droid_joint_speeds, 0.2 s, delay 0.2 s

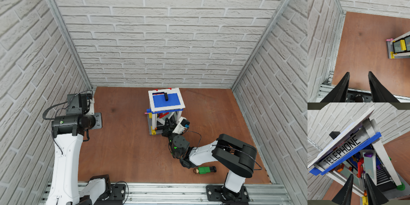R joints 59 104 35 68 49 37, 324 -20 177, 99 17 -2, 12 -80 -59, 26. L joints 8 63 78 -72 0 0, 248 339 291, 56 8 -83, 14 -99 0, 41. Camera -121 68 897, 62 0 -78, 1 -100 1

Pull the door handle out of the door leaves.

[-0.07, 0.08, 0.04, 0.10, -0.09, -0.06, 0.71, 0.00, 0.00, 0.00, 0.00, 0.00, 0.00, 0.54]
